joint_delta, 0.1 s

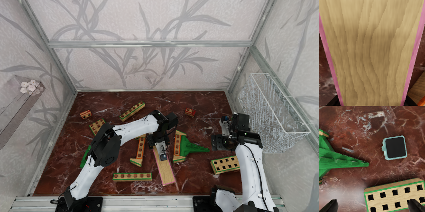R joints -14 59 52 -59 -5 -13, 230 -346 171, 42 0 -91, 0 -100 0, 82. L joints -52 134 114 -72 0 113, 274 -48 51, -2 3 -100, -26 96 3, 63. Camera -130 -57 876, 64 0 -77, 0 -100 -1

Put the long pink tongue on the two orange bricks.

R500500500500500500501 L505468570414501402459
